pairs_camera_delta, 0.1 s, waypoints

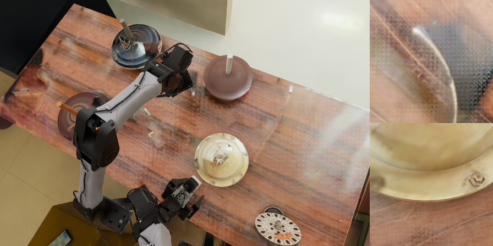R 26 219 773, 63 -30 72, 68 66 -32, 73. L -9 -143 884, 23 -5 97, 88 -42 -23, 38. Camera 851, -12 -27 -96

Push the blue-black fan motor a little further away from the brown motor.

R: position x=+9 y=-37 z=+12 rotation rx=+8.2 ry=+4.6 rz=+1.9 grip=+1 | L: position x=-17 y=-96 z=+16 rotation rx=+18.6 ry=-9.1 rz=+7.1 grip=-8
